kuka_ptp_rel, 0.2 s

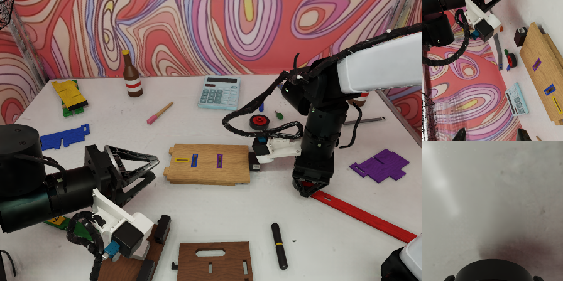R joints 20 91 56 -56 -1 -52, 236 -218 41, -3 0 -100, 95 -32 -3, 53. L joints -53 33 14 3 0 102, 168 77 163, 57 -77 -28, -1 34 -94, 37. Camera -127 -34 495, 74 2 -68, 0 -100 -3

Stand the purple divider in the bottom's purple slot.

R: PTP_REL {A1 4.78, A2 0.17, A3 0.10, A4 0.40, A5 0.09, A6 3.52}
R: GRIP(12.9)
L: GRIP(38.5)
